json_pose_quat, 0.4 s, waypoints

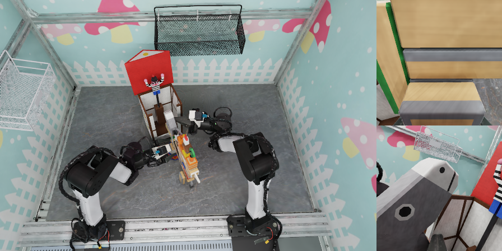R 371 -3 233, 8 98 17, 94 -14 32, 0. L 318 13 92, 44 -89 -15, -84 -35 -41, 60. Camera -105 -27 986, 51 -3 -86, -3 -100 2
{"right": {"position": [0.371, -0.003, 0.233], "rotation": [0.420, -0.396, -0.506, -0.641], "gripper": 0.000}, "left": {"position": [0.318, 0.013, 0.092], "rotation": [0.220, 0.545, -0.526, 0.615], "gripper": 0.060}}

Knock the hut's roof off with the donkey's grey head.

{"right": {"position": [0.366, -0.073, 0.217], "rotation": [0.419, -0.480, -0.464, -0.615]}, "left": {"position": [0.319, 0.017, 0.118], "rotation": [0.208, 0.514, -0.516, 0.653], "gripper": 0.062}}
